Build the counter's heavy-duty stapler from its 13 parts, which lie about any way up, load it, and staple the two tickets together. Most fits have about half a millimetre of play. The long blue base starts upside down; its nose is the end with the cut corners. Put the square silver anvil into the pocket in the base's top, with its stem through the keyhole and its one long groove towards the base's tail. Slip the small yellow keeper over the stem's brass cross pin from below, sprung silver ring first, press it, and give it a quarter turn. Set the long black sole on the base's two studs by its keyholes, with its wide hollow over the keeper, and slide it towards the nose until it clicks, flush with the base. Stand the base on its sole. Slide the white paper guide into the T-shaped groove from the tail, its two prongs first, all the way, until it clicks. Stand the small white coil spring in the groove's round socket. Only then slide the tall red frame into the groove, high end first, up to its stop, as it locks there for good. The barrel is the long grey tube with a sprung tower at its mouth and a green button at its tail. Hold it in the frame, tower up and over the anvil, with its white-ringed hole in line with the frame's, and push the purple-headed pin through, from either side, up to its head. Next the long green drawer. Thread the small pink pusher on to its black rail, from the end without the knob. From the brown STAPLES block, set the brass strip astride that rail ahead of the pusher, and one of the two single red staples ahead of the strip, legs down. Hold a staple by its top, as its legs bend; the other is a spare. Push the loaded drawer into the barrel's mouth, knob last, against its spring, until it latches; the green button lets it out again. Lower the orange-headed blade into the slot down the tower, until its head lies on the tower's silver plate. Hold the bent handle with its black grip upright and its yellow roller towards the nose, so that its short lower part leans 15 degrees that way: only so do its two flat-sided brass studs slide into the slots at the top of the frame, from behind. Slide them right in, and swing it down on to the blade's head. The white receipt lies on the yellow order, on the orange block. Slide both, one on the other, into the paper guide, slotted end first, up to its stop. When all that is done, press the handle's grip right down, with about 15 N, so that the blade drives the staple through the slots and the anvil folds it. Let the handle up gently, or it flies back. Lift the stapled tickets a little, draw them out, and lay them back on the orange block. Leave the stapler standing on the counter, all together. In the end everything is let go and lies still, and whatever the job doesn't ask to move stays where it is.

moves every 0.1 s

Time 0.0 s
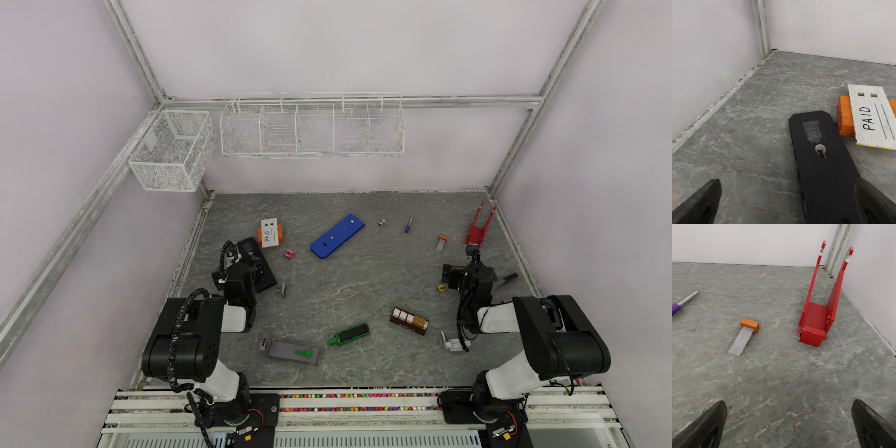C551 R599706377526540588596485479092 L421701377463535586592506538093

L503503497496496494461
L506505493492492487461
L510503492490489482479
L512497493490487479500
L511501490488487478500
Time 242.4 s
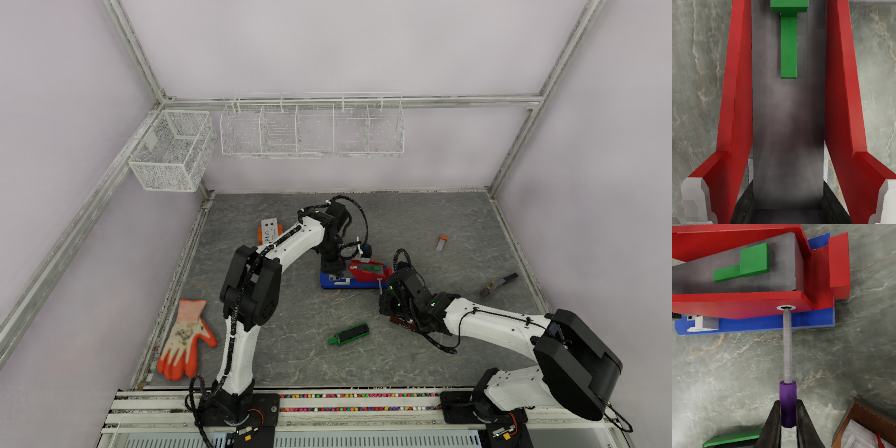C551 R532709348464580548591541500012 L503706371527596500499501400038

R499498507
R499499506501500501490
R499499507
R499498508
R499498509
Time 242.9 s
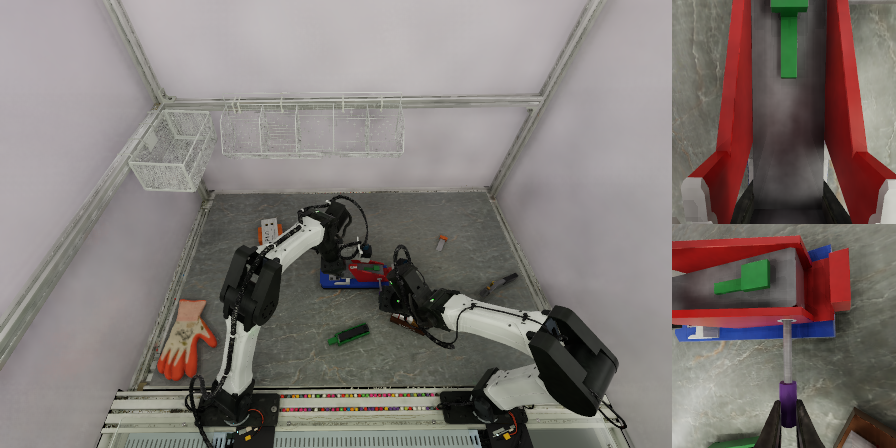C551 R532709349464580548591541500012 L503706371527596500499501400038

R499498509
R499498508
R499498507
R499498505
R499498504
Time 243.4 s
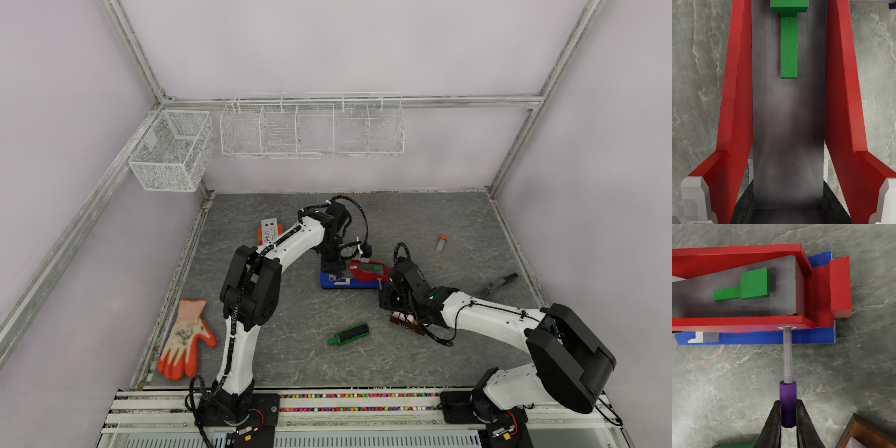C551 R532709351464580548591541500012 L503706371527596500499501400038

R499498504
R499498504
R499498503
R499498503
R499498502
R499498502
R499498502
R499498502
R499498502
R499498501
R499498501
R499498502
R500498501
R499498501
R499498506 L500501495498501500490
R499499511500498501490 L500502490496503500490
R499498516 L500502488496503500490
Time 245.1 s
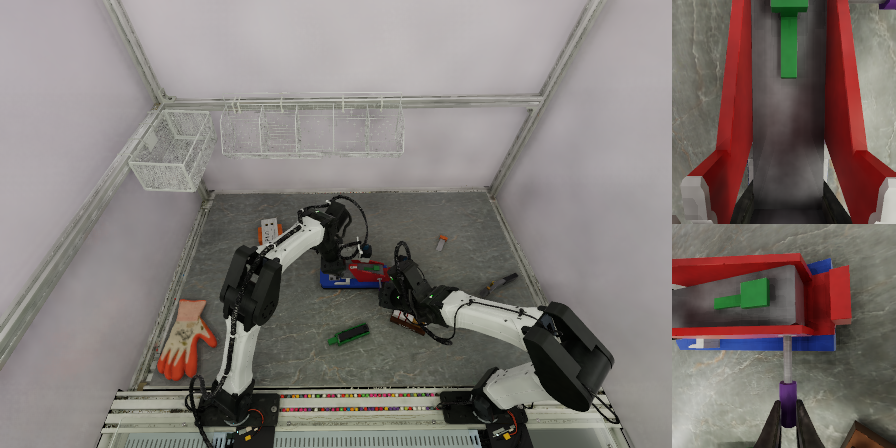C551 R532709353463579549591542500011 L503706371527596500499500400038

R499497518 L500503486495503501490
R499496517500499500490 L500503487495503501490
R499496516 L500503488495503501490
R499494515502500499490 L500502489496503500490
R500493514 L501502489496503500490
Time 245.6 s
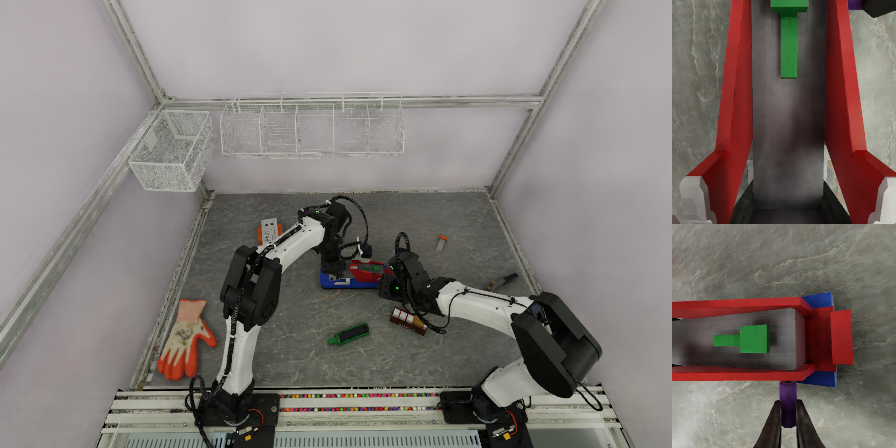C551 R532709359463579549590543500011 L503706371527596500499500400038

R500492513503500500490 L500502489496503500490
R500490514504501500490 L500502489496503500490
R500489515504501501490 L500502489496503500490
R500488516504502501490 L500502489496503500490
R500489515504502501490 L500502490496503500490
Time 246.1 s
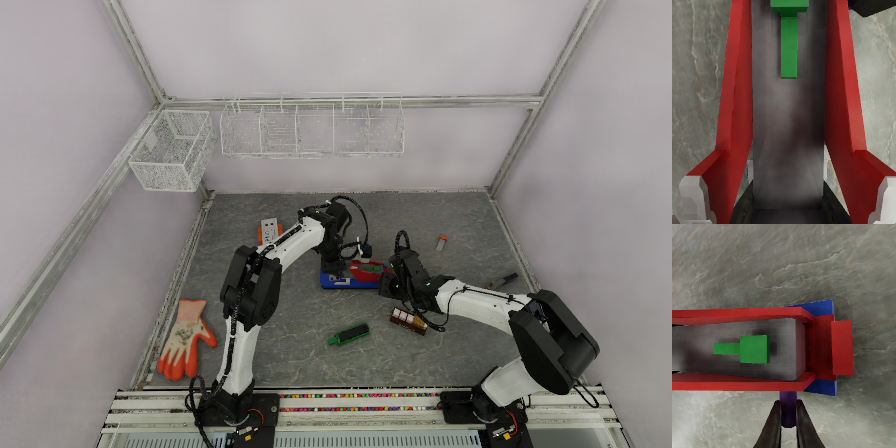C551 R532709360463579549590543500012 L503706371527596500499500400038

R500488515504502500490 L500502490496502500490
R498492510502501500490 L500502490496502501490
R497494506501499500490 L500502490496502500490
R497496504500499500490 L500502490496502500490
R497496504 L500501494497501500490
R497497503 L499501497498500500490
R497497503 L499500500499499500490
R497498502 L498500503500498500490
R497498502 L498500503
R497498502 L498499504
R497498502 L498499506501498500490
R497498502500499500519 L498499506
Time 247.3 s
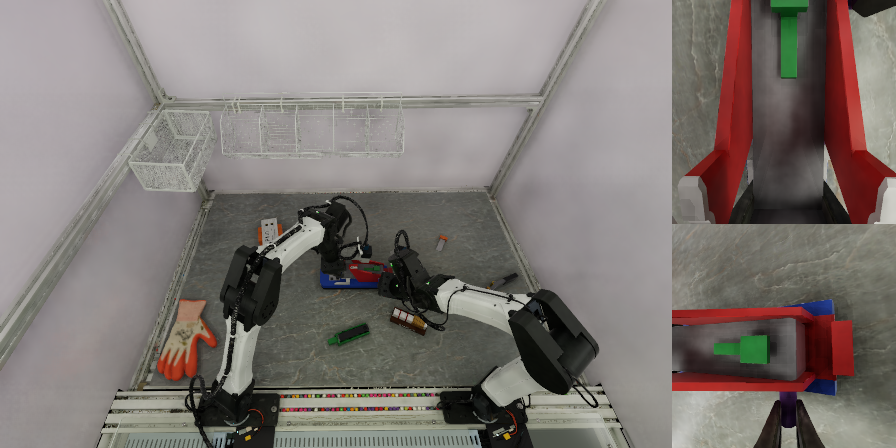C551 R532709360463579548591542500011 L503707371527596500499500400038

R498498502500499500519 L498499506
R498498502499499500516 L498499506
R502503497498499498500 L498499508502496500490
R502503497 L498499508502497500490
R502503497 L498499508502497500490
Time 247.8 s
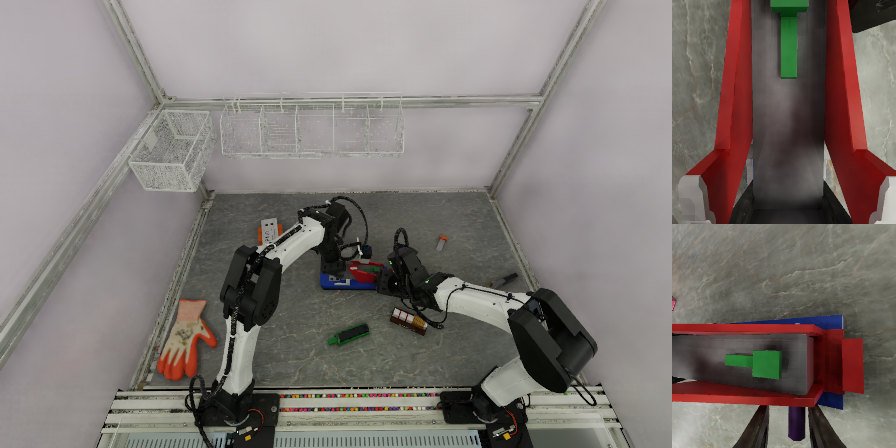C551 R531708362462578549590543501029 L503707370528596499498499400038

R502503497 L498499508502497500490
R502503497 L499499507502497500490
R502503497 L499499507502497500490
R502503497 L499499507502497500490
R502503497 L499499507502498500490
R502503497 L500499506
R502503497 L501499506
R501502498 L501499506
